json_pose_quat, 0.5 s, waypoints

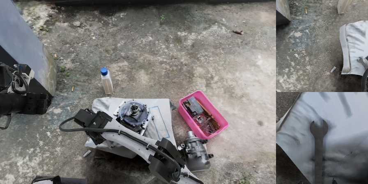R 239 151 285, 13 9 -99, 65 -76 1, 31. L 274 355 549, 49 1 -87, -1 -100 -2, 92. Camera 37 -3 1085, 49 1 -87, 6 -100 2
{"right": {"position": [0.239, 0.151, 0.285], "rotation": [0.021, -0.935, -0.345, -0.077], "gripper": 0.031}, "left": {"position": [0.274, 0.355, 0.549], "rotation": [0.009, -0.968, 0.010, -0.251], "gripper": 0.092}}

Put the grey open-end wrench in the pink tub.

{"right": {"position": [0.241, 0.154, 0.246], "rotation": [0.020, -0.937, -0.341, -0.075]}}
